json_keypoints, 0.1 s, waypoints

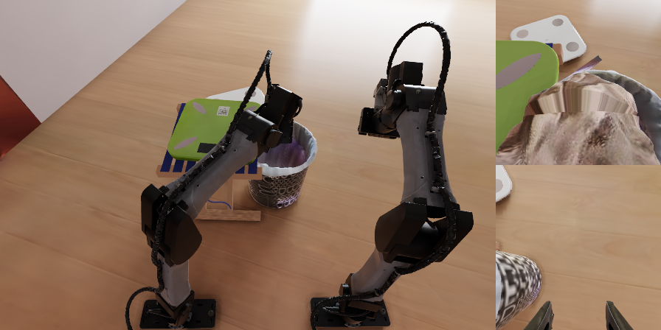R 404 -305 309, 55 -6 -83, -18 -98 -5, 47. L 424 -30 306, 78 -7 -62, -10 -100 -1, 75. Camera -128 26 830, 62 1 -78, -1 -100 -2
{"right": {"points": [337.4, -298.3, 408.4, 409.9, -272.5, 310.4, 398.0, -338.5, 307.3]}, "left": {"points": [330.3, -21.3, 380.7, 419.2, -77.2, 305.5, 428.5, 17.6, 306.4]}}

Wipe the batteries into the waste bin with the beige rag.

{"right": {"points": [336.7, -297.8, 407.7, 409.3, -272.4, 309.8, 397.1, -338.2, 306.6]}, "left": {"points": [326.2, -63.5, 371.2, 406.9, -125.3, 292.9, 424.7, -36.5, 293.5]}}
